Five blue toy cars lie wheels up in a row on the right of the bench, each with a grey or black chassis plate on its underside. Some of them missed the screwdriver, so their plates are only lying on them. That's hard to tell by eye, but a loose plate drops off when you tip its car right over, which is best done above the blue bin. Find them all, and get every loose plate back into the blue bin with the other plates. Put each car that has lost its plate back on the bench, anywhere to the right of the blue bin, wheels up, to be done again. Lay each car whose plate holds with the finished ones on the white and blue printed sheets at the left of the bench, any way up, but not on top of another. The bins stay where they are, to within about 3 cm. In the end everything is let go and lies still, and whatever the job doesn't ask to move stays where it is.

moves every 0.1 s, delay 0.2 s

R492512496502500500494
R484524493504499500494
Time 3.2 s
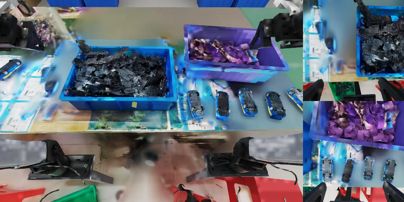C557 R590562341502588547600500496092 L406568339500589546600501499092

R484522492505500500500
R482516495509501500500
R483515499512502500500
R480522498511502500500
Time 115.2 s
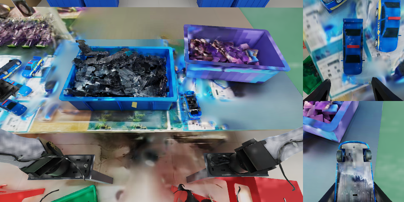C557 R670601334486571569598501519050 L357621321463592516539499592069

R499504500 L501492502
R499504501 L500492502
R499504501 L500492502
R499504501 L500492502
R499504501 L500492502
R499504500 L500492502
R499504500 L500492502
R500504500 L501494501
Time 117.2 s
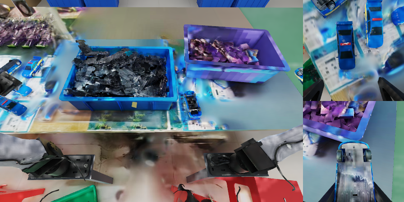C557 R653599335482574565598508519050 L361615323462589524546496589091

R474500502498503499490 L516495517509515502500
R472501502497504499490 L517495518510516502500
R464503502496503500490 L521494519511518502500
R472501503497503500490 L517495517510515502500
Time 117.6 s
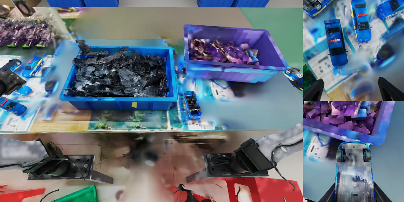C557 R641597335481576562598510517050 L366613326464587533555492583091

R474501502497503500490 L517494519510515502500
R473504502497504500490 L518494520510516502500
R465505502496504500490 L520493520511518502500
R473503503497503499490 L517494518510515502500
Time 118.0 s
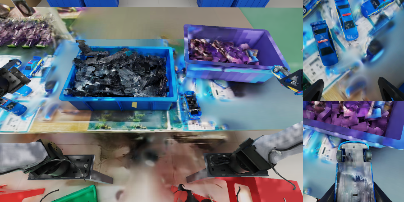C557 R629596336480579558598513516050 L370610329467584542565488575091

R475501503498504499490 L517493518511515503500
R474503504497505500490 L519493520511516503500
R466504503496505501490 L521491521512518503500
R475503504497504500490 L517491519511516502500
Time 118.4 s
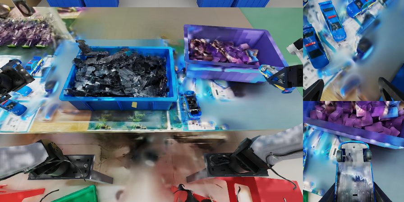C557 R616594336479581555598515515050 L375608333471581551573484566091

R477503504497505500490 L517491519511516503500
R474504504496506500490 L519491519511517503500
R466505504496505501490 L523490520512519503500
R475503505498505500490 L519491518511516503500
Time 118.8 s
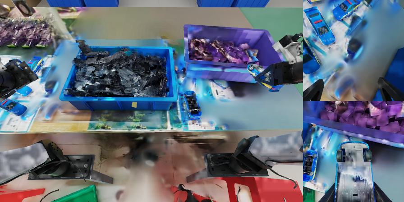C557 R604593336477583552597518514050 L380606336477577560581481556091

R478502506498507500490 L519490519512516503500
R476503507497507500490 L520490519512517503500
R468503508497506500490 L523488520513518503500
R477503508499506499490 L519489518512516503500
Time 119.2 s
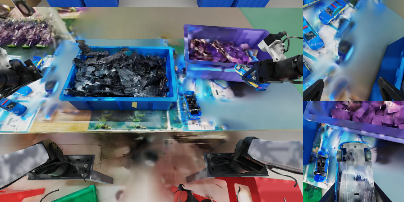C557 R592592336475584548597521513050 L385603340483573567587479545091

R479503509499508499490 L520489518512517503500
R476502511499508499490 L521488518513517503500
R469501513499507499490 L524487519513519503500
R477500514500507499490 L521488517512517503500
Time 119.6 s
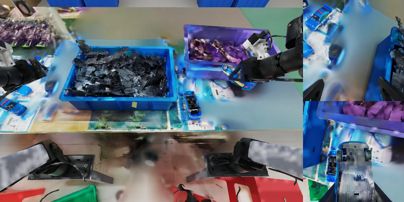C557 R579592336474587543597524511050 L389601344490568573592478533091

R479497516501509499490 L521487517513517503500
R476495518502509499490 L523487516513517503500
R468492520503508500490 L526487516514519503500
R475492522504507500490 L522488514513516503500
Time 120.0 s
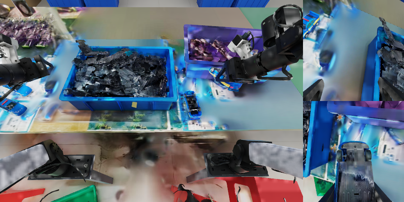C557 R568593334473589536596525508050 L395599347499563578595477520091

R475493525503509500490 L523489511513517503500
R471493525503509500490 L525489509514518504500
R463493525503508501490 L529488508515519504500
R471493523504507501490 L525489508513517504500
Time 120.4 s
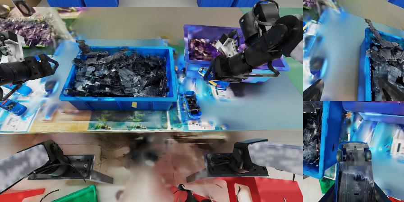C557 R557591334473591533596526506050 L400597350507558581597477507091

R471493524504508501490 L525489506514517503500
R467493525504508502490 L527490504514518503500
R459493524503507502490 L530491502514519503500
R467495523504506502490 L527490503513517503500
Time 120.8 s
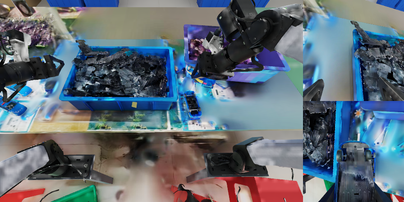C557 R545590335473591530596528503050 L406595351516552584598479494091

R467493524501508503490 L527490503514517504500
R464492524498509505490 L528491501514518504500
R456492523494509506490 L531492500515519504500
R466498516494507504490 L526491500514517503500
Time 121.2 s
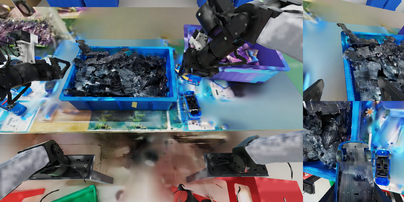C557 R534588337471592527595530500050 L413594352526546585596481481091

R472500512488508506490 L527490500514517503500
R475499510484508508490 L528490500514517503500
R471496511480508511490 L531490499515519503500
R470498509477508512490 L531491498515519503500
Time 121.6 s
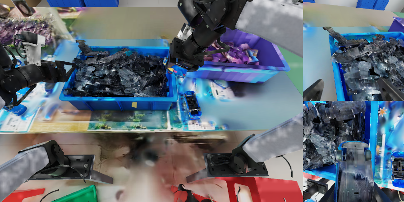C557 R523585341467592521593535491050 L420593352535541584593484468091

R471499507475508512490 L531490497515519503500
R472500507474509513490 L532490497516520503500
R473500506474509513490 L531490496516520503500
R472500505473508513490 L531490496516519503500
